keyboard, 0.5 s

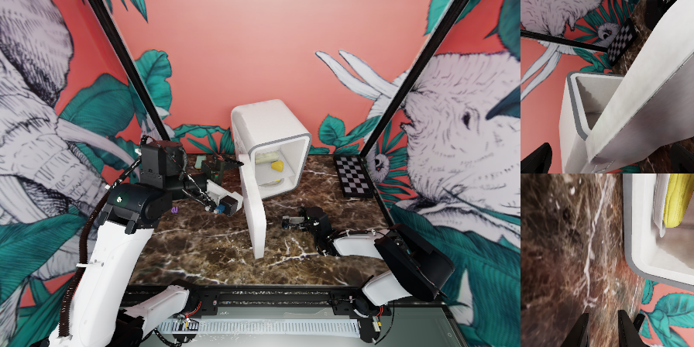R 193 742 394, -19 52 83, -12 -85 51, 21. L -61 389 296, 78 42 46, -21 88 -43, 96. Camera 790, 1 77 64, 100 -1 0

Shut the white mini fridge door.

R> d110 r13 s28 k6 e2 L> d69 f1 w21 q7
